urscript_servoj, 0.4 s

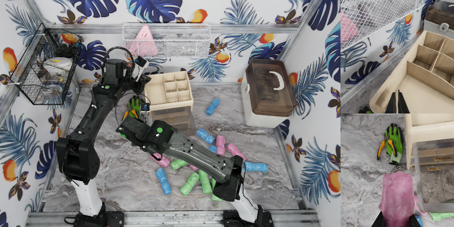R joints 65 125 137 -74 30 53, 288 116 259, 61 18 -77, 12 -98 -13, 26. L joints -12 111 106 -23 31 18, 532 113 296, 63 -65 -43, -73 -69 -3, 5. Camera -86 26 944, 56 -1 -83, -1 -100 1
servoj([1.1381, 2.1742, 2.3976, -1.2883, 0.5193, 0.9232]) # right
rq_move(183) # right
servoj([-0.2009, 1.9391, 1.8427, -0.4055, 0.5404, 0.3210]) # left
rq_move(241) # left

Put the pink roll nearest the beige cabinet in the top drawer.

servoj([0.9752, 2.0882, 2.3611, -1.2657, 0.3776, 0.7673]) # right
rq_move(198) # right
servoj([-0.2014, 1.9511, 1.8295, -0.4760, 0.5219, 0.3174]) # left
rq_move(240) # left
